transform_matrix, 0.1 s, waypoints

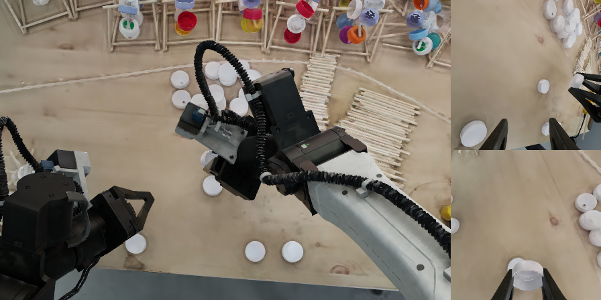R 290 20 76, 14 60 -79, 94 -32 -8, 28. L 212 128 84, 53 -43 -73, 35 -67 65, 43. Camera 107 -9 699, 31 2 -95, 7 -100 0
right matrix: 0.300 0.943 0.141 0.290 0.733 -0.323 0.599 0.020 0.610 -0.077 -0.788 0.076; gripper: 0.028
left matrix: 0.769 0.355 0.532 0.212 0.605 -0.673 -0.426 0.128 0.207 0.649 -0.732 0.084; gripper: 0.043

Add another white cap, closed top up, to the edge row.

right matrix: 0.168 0.965 0.199 0.299 0.538 -0.259 0.802 0.023 0.826 -0.028 -0.563 0.114; gripper: 0.023
left matrix: 0.828 0.185 0.530 0.234 0.541 -0.515 -0.665 0.098 0.150 0.837 -0.526 0.118
